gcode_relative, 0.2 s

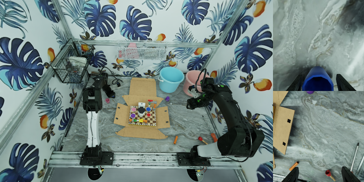R 288 -318 206, 23 7 -97, 25 -97 -1, 71. L 512 278 23, 15 -30 -94, -87 -50 3, 55. Camera -135 84 854, 64 -2 -76, 0 -100 3

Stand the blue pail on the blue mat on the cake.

T1 G91 G1 X0.0 Y0.0 Z0.0 A0.0 B0.0 C0.0 S70.1
T2 G91 G1 X-0.6 Y-0.2 Z-1.2 A-0.2 B-0.2 C0.4 S45.1
